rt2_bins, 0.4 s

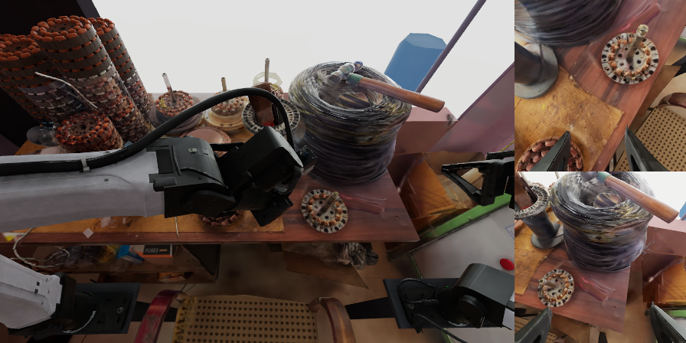R 178 -334 282, 78 19 -59, 24 -97 0, 91. L 196 -23 157, 40 -45 -79, -84 -52 -13, 49. Camera -26 24 549, 59 -1 -81, -1 -100 1

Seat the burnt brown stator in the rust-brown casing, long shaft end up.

0 128 128 128 128 128 128 1 124 164 130 141 125 137 116
